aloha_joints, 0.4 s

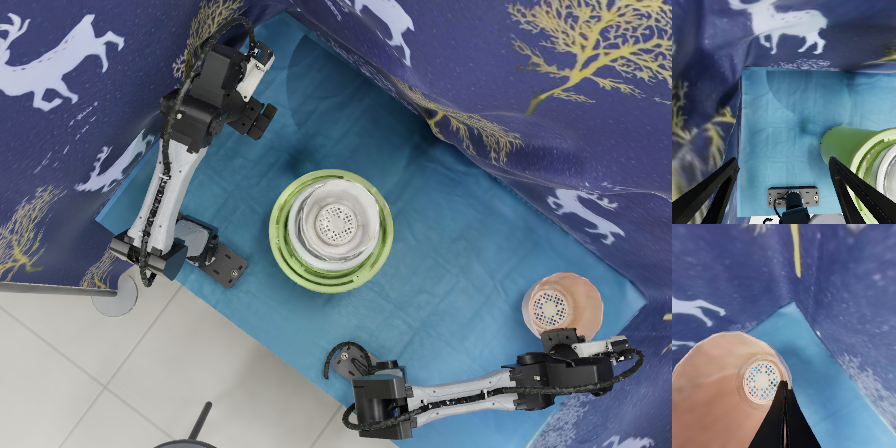R joints -46 80 69 -42 -14 -1, 287 -465 204, 59 -25 -77, -58 -79 -19, 2. L joints 13 78 97 -84 7 11, 275 273 300, 44 -2 -90, 0 -100 3, 93. Camera 72 -69 1690, 8 6 -99, 59 -80 0
[0.224, 1.358, 1.699, -1.472, 0.120, 0.191, 1.00, -0.798, 1.391, 1.200, -0.731, -0.251, -0.019, 0.02]

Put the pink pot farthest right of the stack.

[0.224, 1.358, 1.699, -1.472, 0.120, 0.191, 1.00, -0.844, 1.509, 1.081, -0.449, -0.242, -0.009, 0.00]
